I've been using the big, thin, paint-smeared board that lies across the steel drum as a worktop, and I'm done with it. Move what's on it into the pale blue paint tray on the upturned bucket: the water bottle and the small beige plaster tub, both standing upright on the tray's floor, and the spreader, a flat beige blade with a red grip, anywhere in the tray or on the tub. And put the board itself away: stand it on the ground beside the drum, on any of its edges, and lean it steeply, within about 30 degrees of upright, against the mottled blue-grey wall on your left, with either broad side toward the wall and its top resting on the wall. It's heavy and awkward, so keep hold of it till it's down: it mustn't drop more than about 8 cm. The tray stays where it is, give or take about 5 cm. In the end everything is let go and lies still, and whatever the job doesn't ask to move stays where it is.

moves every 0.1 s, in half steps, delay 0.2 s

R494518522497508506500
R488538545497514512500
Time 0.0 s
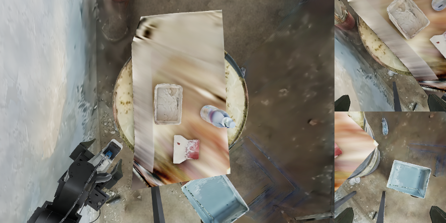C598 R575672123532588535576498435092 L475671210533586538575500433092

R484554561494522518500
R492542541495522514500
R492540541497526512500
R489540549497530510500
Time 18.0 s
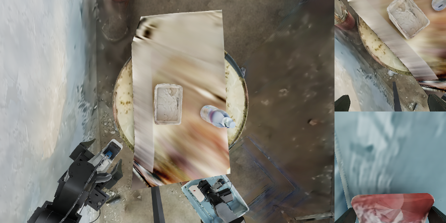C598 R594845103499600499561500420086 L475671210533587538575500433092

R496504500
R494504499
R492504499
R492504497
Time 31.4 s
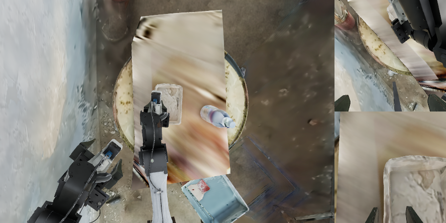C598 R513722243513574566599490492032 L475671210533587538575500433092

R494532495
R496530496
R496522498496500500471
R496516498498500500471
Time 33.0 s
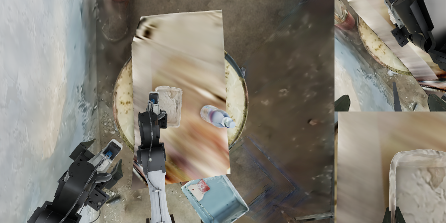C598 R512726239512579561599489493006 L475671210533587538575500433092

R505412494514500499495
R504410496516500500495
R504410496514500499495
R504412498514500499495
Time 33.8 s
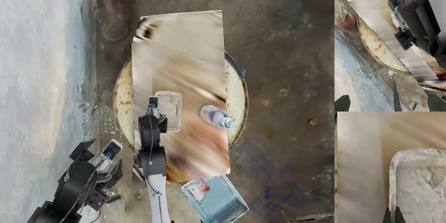C598 R512725235512581558599490494006 L475671210533587538575500433092

R505442509514500497495
R505468509508500497495
R505492507
R505506507
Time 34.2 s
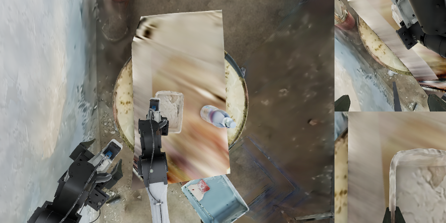C598 R511715235511577563599491493006 L475671210533587538575500433092

R505506507
R503506506
R504510504
R502518502
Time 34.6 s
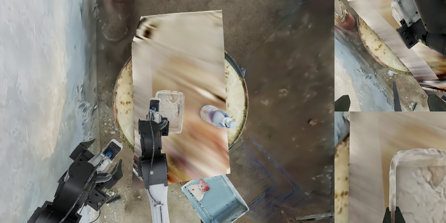C598 R512713236511576564599490493006 L475671210533587538575500433092

R502524500
R500524500
R500524500
R515518473496514502495
R527510446496526502495
R530502439496528502495
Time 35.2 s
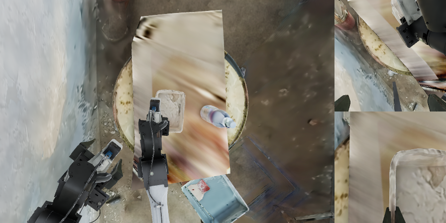C598 R512712237513575565599490493006 L475671210533587538575500433092

R535460429504534502495
R539418429514538501495
R541406426516538502495
R544414422516540500495
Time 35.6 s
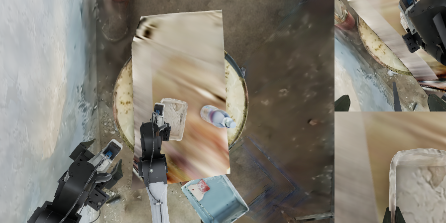C598 R516723228520580556598488482006 L475671210533587538575500433092

R546436416512540499495
R551456408506540499495
R539470431506532501495
R541472430506530501495
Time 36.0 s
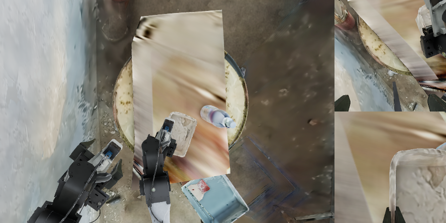C598 R522713217530578555593488465006 L475671210533587538575500433092

R544472418504530498495
R549470404504532498495
R541468426506526499495
R543470424504524498495
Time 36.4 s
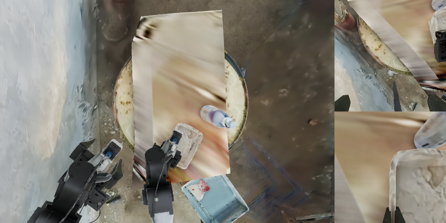C598 R527712207537578551588489454006 L475671210533587538575500433092

R544480416502522498495
R547488402500522498495
R540490421500518496495
R539490423502516496495
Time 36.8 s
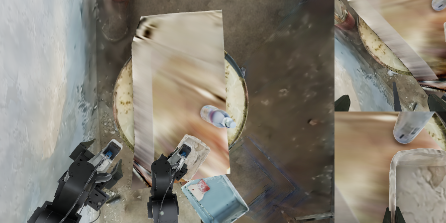C598 R532709199541577549584490446006 L475671210533587538575500433092

R540496417502514496495
R547502404500514498495
R539498427500512498495
R537502429500508498495
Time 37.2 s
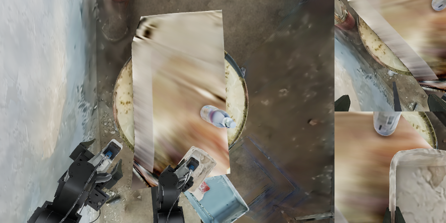C598 R539708187544577545579490440006 L475671210533587538575500433092

R535512423
R541522405
R529518426
R527520432
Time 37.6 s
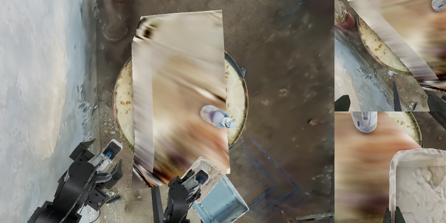C598 R546708177547576544576490436006 L475671210533587538575500433092

R527528432
R534538415494496501495
R525532432492496499495
R522536438494496501495
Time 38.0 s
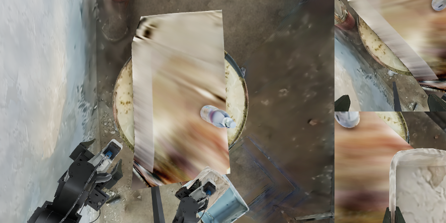C598 R552709167548576544575490435006 L475671210533587538575500433092

R524542438496494502495
R529552422496496504495
R518544439494496501495
R515548445494496503495
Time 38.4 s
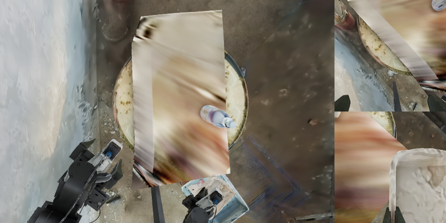C598 R559713157549575543574490434006 L475671210533587538575500433092

R519552446496498504495
R527562432495500506495
R513554445494498503495
R511556451496498504495
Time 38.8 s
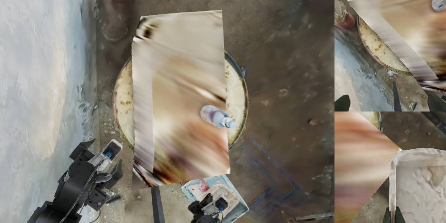C598 R566718149551576541572489432006 L475671210533587538575500433092

R515560451498498504495
R522570440497500506495
R509560451493498507495
R504564456495494508495
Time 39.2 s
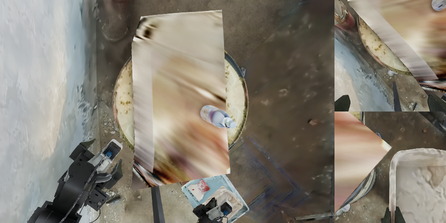C598 R572724141553575539570488429006 L475671210533587538575500433092

R508566461499494506495
R513584449495496508495
R498578458491494511495
R494584459491490513495
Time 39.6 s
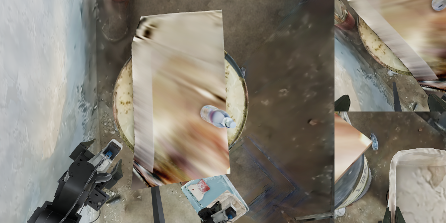C598 R579730135556574538567488427006 L475671210533587538575500433092

R500586462497488512495
R506594454497490512495
R485584462493488513495
R479586464495486516495
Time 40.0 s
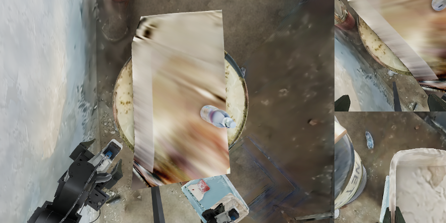C598 R584737129557574537566487426006 L475671210533587538575500433092

R489584467499484512495
R498592460499486512495
R477580468496486516495
R471582471496484516495
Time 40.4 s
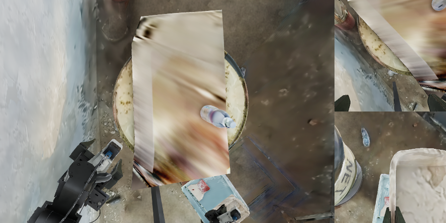C598 R591748122557574535565485426006 L475671210533587538575500433092

R480580474501484512495
R489590469501486512495
R474574475500486516495
R476570480503486514495
